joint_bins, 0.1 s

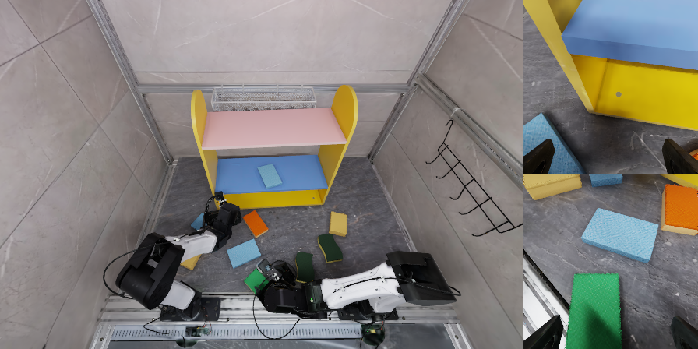R joints 92 87 39 -6 34 35, 83 40 75, 54 50 -67, 70 -72 3, 91. L joints -27 84 30 12 -32 -26, 352 223 81, 80 17 -58, 21 -98 1, 92. Camera -120 61 888, 64 0 -77, 0 -100 0

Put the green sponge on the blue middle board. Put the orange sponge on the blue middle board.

132 131 129 128 129 131 255 114 143 150 99 123 100 255
